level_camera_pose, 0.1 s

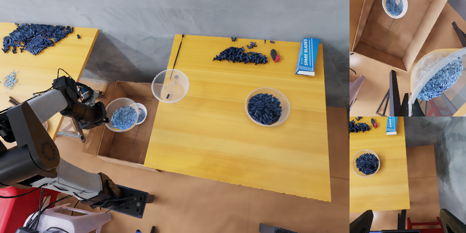R 406 410 111, 11 88 45, 97 1 -25, 92. L -354 715 279, 21 97 11, 92 -24 31, 5. Camera 1221, -11 92 37, 99 12 0
R601603278511588545597501475092 L412679320521597511592476531005

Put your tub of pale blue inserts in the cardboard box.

R601602278 L411691321524597508592475530000
